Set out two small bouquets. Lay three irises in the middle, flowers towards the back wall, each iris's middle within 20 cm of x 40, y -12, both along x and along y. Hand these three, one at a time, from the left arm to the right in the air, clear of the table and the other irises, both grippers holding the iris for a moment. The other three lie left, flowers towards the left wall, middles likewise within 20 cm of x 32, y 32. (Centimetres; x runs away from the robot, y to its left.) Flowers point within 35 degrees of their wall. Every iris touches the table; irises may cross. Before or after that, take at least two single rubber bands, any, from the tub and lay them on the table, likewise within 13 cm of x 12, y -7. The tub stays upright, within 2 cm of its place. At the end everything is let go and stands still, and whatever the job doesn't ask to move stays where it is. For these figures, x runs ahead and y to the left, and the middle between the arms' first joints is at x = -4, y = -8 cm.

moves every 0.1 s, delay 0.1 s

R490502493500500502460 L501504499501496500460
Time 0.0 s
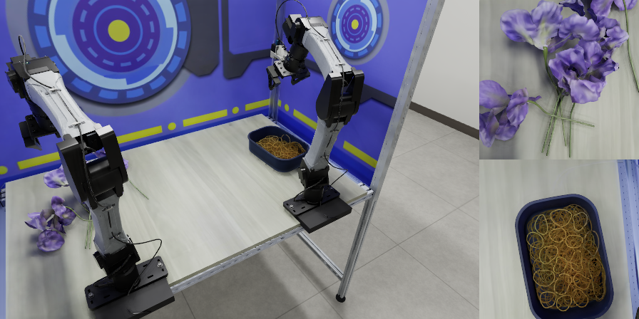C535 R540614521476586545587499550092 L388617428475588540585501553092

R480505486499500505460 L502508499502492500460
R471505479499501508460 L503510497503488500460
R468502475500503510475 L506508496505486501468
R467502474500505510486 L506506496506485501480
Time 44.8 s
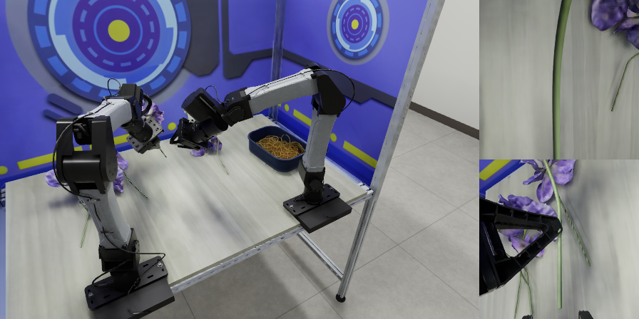C535 R454634459426556537567562541027 L439646470518583553574453548002

L500495500
L500495500
L500495500
L500496500
L500496500
L500497500
L500497500
L500497499
L500498499
L506493498
L511487497
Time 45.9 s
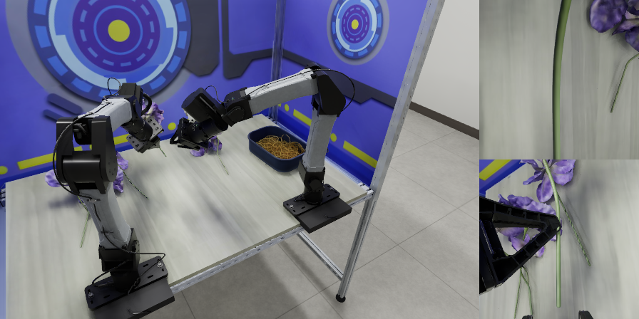C535 R454634459426556537567562541027 L439646470518582554574453548002

L517480497502500500499
L519476497
L519474498
L517474499
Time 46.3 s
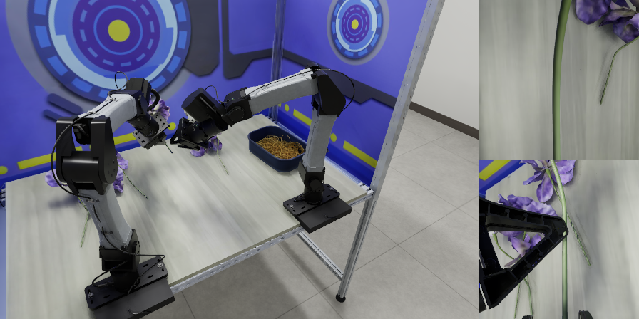C535 R454634459426556537567562541027 L446641470519582554575453546002

L512478501
L508484502
L503493501
hold
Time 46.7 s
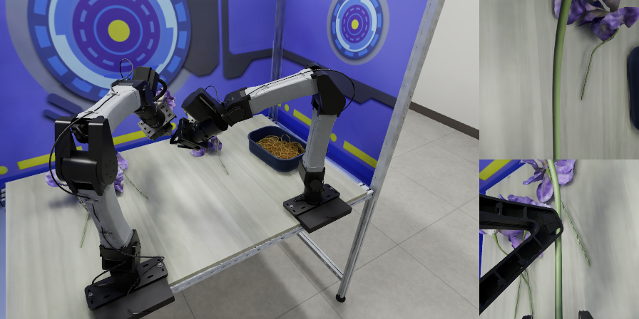C535 R454634459426556537567562541027 L451633471519581556575451545002

R500500500500500500473 L498505500
R500500500500500500473 L499505500
R500500500500500500492 L499505500
L499505500
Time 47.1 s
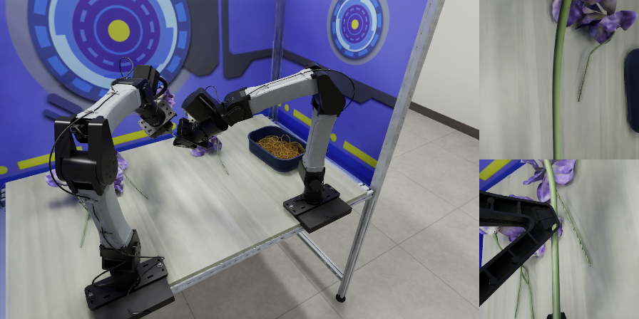C535 R454634459426556537567562541001 L451632471518580557574451546002

L499505500
L499505500
L499505500
L499505500
L499505500
L499505500
L499505500499500500523
L499504500499500500523
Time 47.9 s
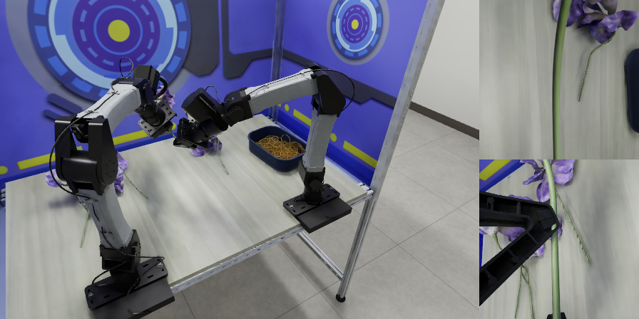C535 R454634459426556537567562541001 L451632471518581556574451546005

L499504500499500500515
L499502499
L499502499
hold
L496495495
L492489490
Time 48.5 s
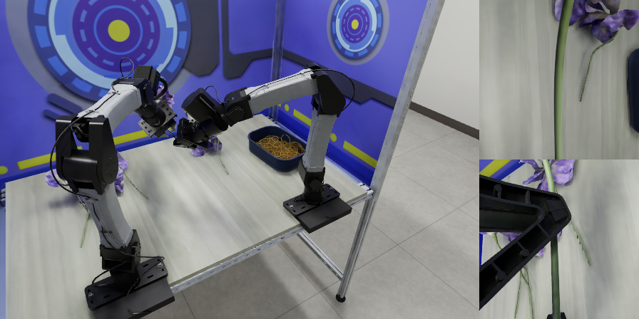C535 R454634459426556537567562541001 L451633471518581555574452547024

L483484484501501502500
L477480480503503503500
R503504508 L469485475504505505500
R507509518 L461490472504505507500
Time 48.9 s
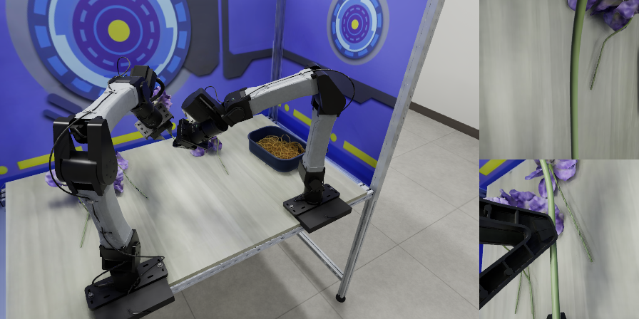C535 R454634457425556535566562543001 L448633465518584551575455548024

R510512523501502499500 L464498474503505508500
R515517526 L470512472500508508500
R517515528500498499500 L471520472498509508500
R520517531500497498500 L470522469498509508500
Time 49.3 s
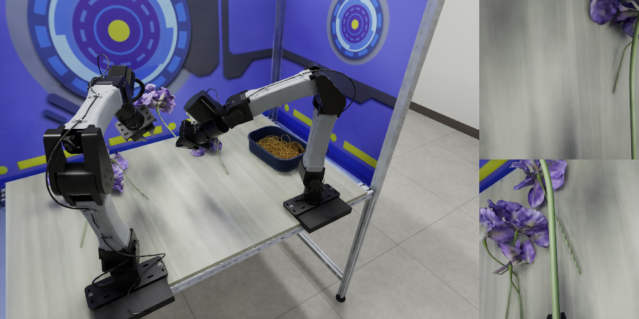C535 R456638464427556538568561541001 L435631458512584552579461546024

R520521530500496498500 L471521469499510508500
R519524527499495498500 L472521469499511508500
R519526527499494497500 L472521470499511507500
R517529522499493497500 L473521470499512507500
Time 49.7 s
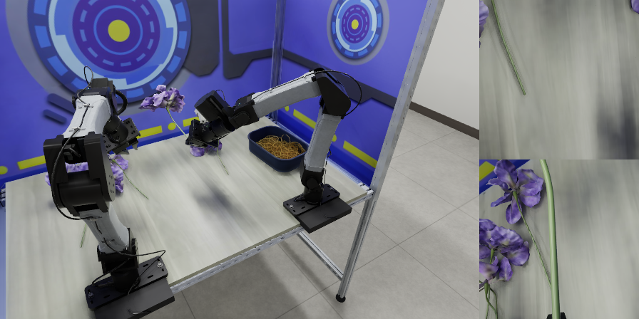C535 R461645477428557540569559541001 L423638450506587549584469544024

R515532517499493498500 L474521470499512507500
R514535513499493498500 L475521470499512507500
R512540509498494497500 L476521470499512507500
R510545506498494496500 L476522470499512508500
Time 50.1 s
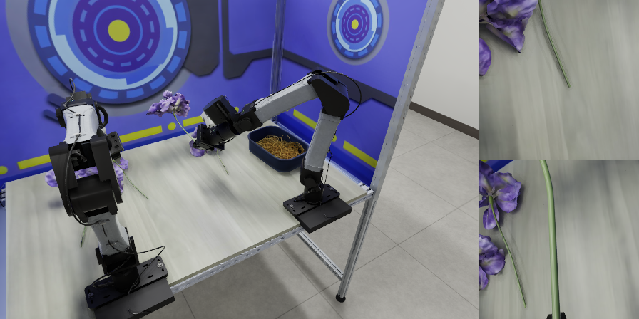C535 R465654485428557539569558543001 L412644441501589546589478540024

R509551504498494495500 L476522471499513508500
R510555502498495494500 L476521472500513508500
R510554501498495495500 L475521473500513508500
R510553500497496495500 L476520474501513508500
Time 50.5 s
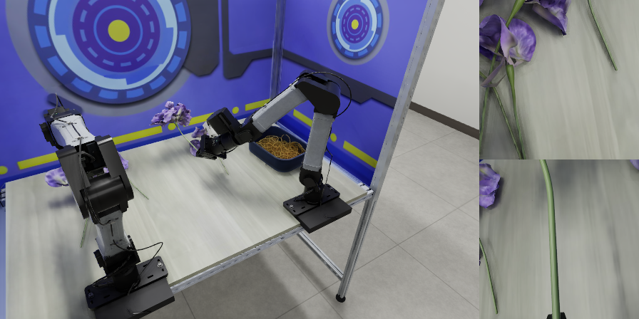C535 R465666488427558537569557546001 L401651432497591542593487536024

R510550499497496495500 L478519477501512507500
R509544498497497496500 L482518480501512506500
R509537497497497496500 L487516484501511505500
R509531497497498497500 L491516487501510503500
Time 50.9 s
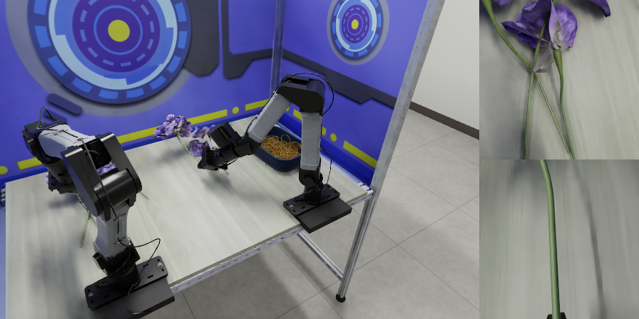C535 R466679489428559536569555547001 L392655424492591541595496530024

R509524497497498497500 L495514490501508501500
R508521497497498498500 L497514492501506500500
R508519497497498498500 L499512493501505500500
R508519497497498498500 L499512494501505499500
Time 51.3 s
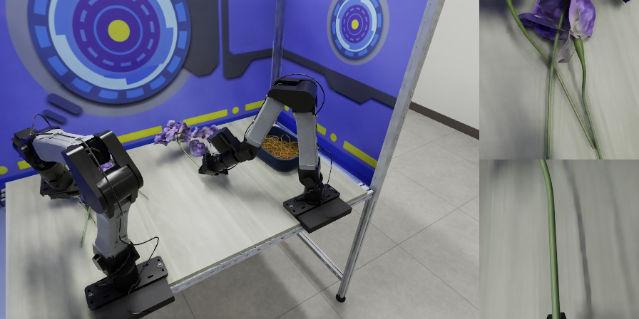C535 R466684489428560536569555547001 L388657421490591540597500525024

R509519497497498498500 L499512494501504499500
R508517497497498498500 L499512494502504499500
R509517497497498498500 L500511494502503499500
R508515497497499498500 L501511495502503498500
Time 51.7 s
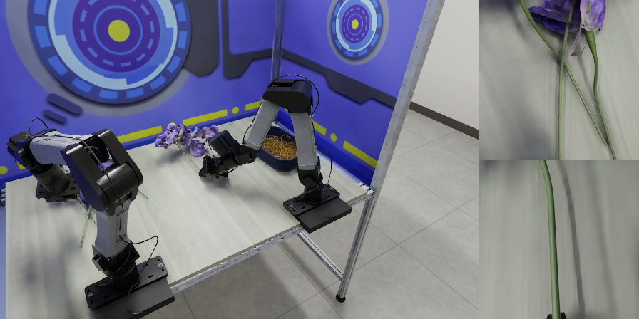C535 R466687489428560536569554547001 L385658419489591539597502523024

R509514497497499498500 L504510497502503498500
R508511497497499498500 L505509498502503497500
R508509497498499499500 L506508498502502497500
R508509497498499499500 L506507499502502497500
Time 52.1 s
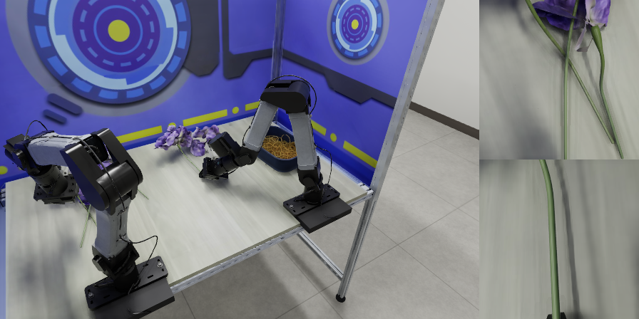C535 R466689489429560535569554547001 L384659418488591539598503521024

R508509497497499498500 L506507499502501497500
R509510496497499498500 L506507499502501497500
R508509497497499498500 L506507499503501497500
R508509497497499498500 L506507499503501497500
R508509497497499498500 L506507499502501497500
R508509497497499498500 L506507499502501497500
R508509497497499498500 L506507499502501497500
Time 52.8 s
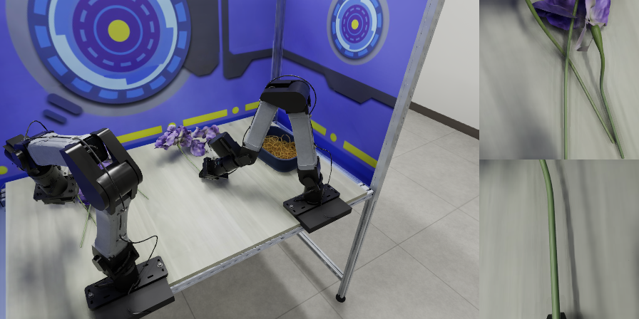C535 R466689489428560535569555547001 L384659418489591539598503521024

R507508497498499498500 L506507499502501497500
R505506498 L506507499502501497500
R505505498 L506507499502501497500
R505505498 L505505499502501498500
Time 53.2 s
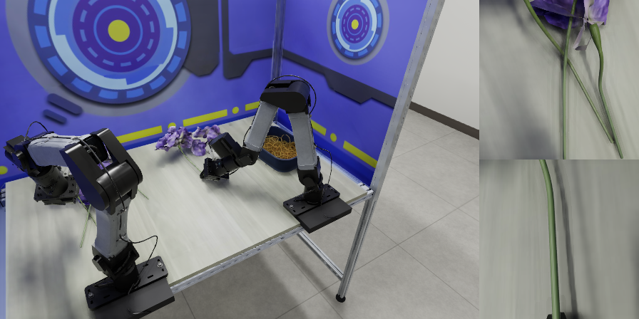C535 R467690489429561535569555547001 L385660418489591539598502521024

R504505498 L503502500
R505505498 L502500500
R505505498
R504505498
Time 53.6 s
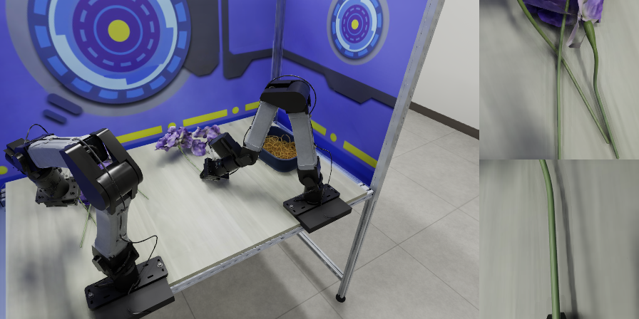C535 R467690489429561535569555547001 L386661418491591540598501520024

R504505498
R504505498
R505505498
R504505498
R504505498 L500498500
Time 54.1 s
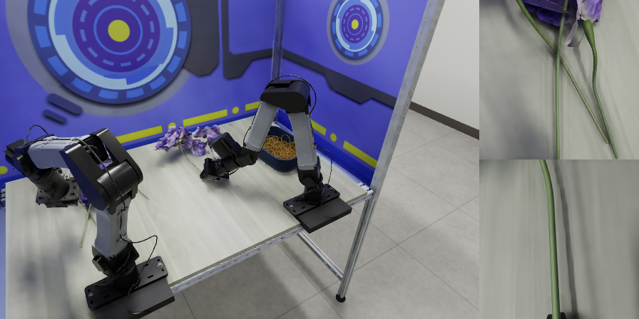C535 R467690489428561535569555547001 L386662418492591540598500520024

R504505498
R504505499
R504505498
R504505498
R504505499499500499527 L500508503
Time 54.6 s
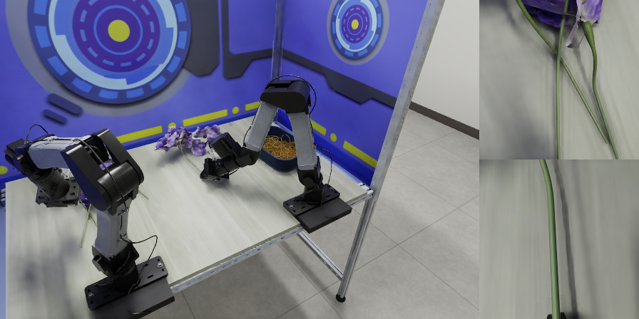C535 R467690489428561534569555547001 L386661418491591541598501520024

R504505499499500499527 L499517506499499500500
R506507499499500497517 L500530509497499498500
R509511501499501495500 L501539511496498497500
R509510501499502495500 L504533507495498496500
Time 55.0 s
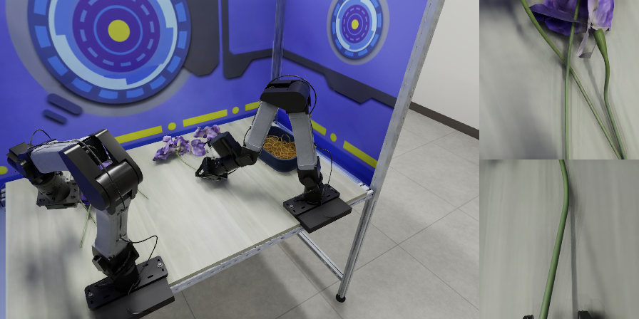C535 R465688488425558533566558548026 L384666420488589543598503520024

R512501499499502495500 L505535505494497496500
R515491497499502496500 L501538507495497498500
R514488498500502497500 L503537505494498497500
R510476494 L505536501493498496500
